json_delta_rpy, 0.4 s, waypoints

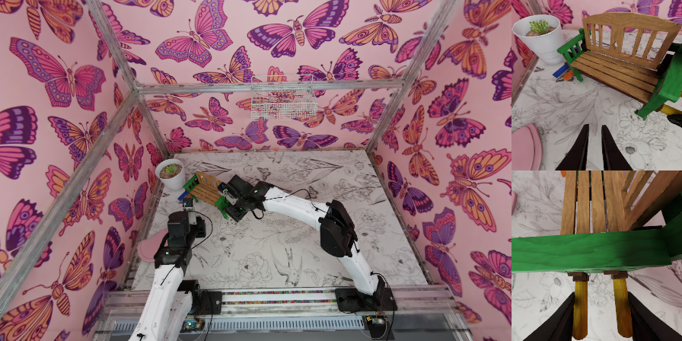R 316 160 109, 31 39 -87, 79 -61 1, 60. L 267 306 132, 82 0 -58, 1 -100 1, 19. Camera -125 71 887, 64 0 -77, -2 -100 -2

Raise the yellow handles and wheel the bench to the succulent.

{"right": {"position": {"x": -2.7, "y": -6.4, "z": -22.9}, "rotation": {"roll": 4.9, "pitch": -1.0, "yaw": 0.0}, "grip": 0.62}, "left": {"position": {"x": -0.1, "y": 0.1, "z": -0.2}}}
